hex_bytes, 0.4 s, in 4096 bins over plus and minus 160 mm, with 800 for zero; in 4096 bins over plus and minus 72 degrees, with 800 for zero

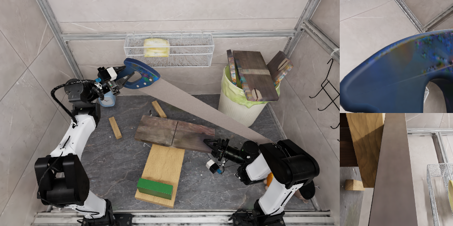R 150 727 430, -88 0 48, 0 -100 1, 19. L -154 404 538, 86 -25 45, 50 63 -60, 27. Camera 876, -1 77 64, 100 2 0

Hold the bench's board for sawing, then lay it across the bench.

8BD93F7FF7D1855867FFF7AC72174986D86370BFFF
